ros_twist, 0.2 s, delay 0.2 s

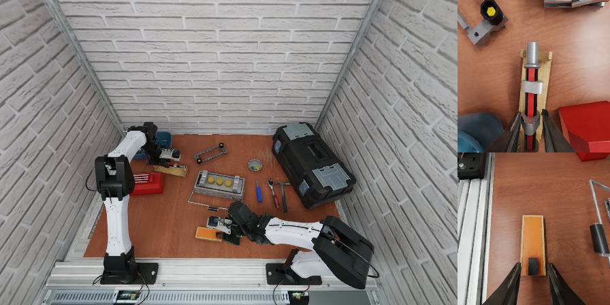R 141 -26 56, 12 68 -72, 99 -14 4, 37. L 476 248 66, 6 -32 -95, -98 15 -11, 24. Camera -123 -59 886, 64 0 -77, 0 -100 1

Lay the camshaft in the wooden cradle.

right_twist: {linear: {x: 0.000, y: 0.000, z: 0.000}, angular: {x: 0.00, y: 0.00, z: 0.00}}
right_gripper: {position: 0.036}
left_twist: {linear: {x: 0.001, y: 0.000, z: 0.000}, angular: {x: 0.00, y: 0.00, z: 0.00}}
left_gripper: {position: 0.000}
